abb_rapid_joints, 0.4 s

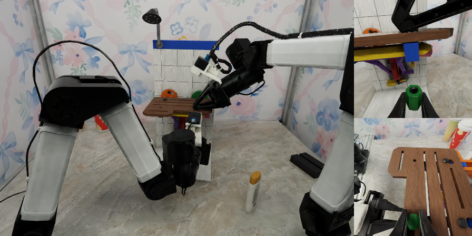R joints 21 86 80 -48 -45 -47, 295 -60 260, 12 81 -57, 99 -13 2, 16. L joints -71 112 43 74 -57 8, 274 -53 165, 97 -23 2, -23 -97 -6, 19. Camera -317 18 484, 92 -2 -40, -2 -100 1
T_ROB_R: MoveAbsJ [20.6,85.9,79.7,-48.1,-45.4,-46.6], vmax, fine, tool0;
T_ROB_R: g_MoveTo 16.3;
T_ROB_L: MoveAbsJ [-70.9,112.3,43.1,73.6,-57.4,7.8], vmax, fine, tool0;
T_ROB_L: g_MoveTo 19.4;

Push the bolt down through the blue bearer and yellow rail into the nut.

T_ROB_R: g_MoveTo 1.0;
T_ROB_L: MoveAbsJ [-68.5,111.8,45.0,73.6,-53.8,5.9], vmax, fine, tool0;
T_ROB_L: g_MoveTo 6.6;
